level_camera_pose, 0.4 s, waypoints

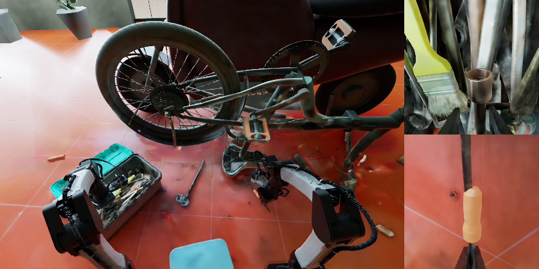R 269 825 354, -16 98 -12, 89 20 42, 6. L -441 815 351, 1 100 -1, 71 -1 -71, 32. Camera 887, -1 72 69, 100 2 0
R567706338484598488589520542006 L390704338501600499571499429032

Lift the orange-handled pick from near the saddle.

R562701337477597489590525536000
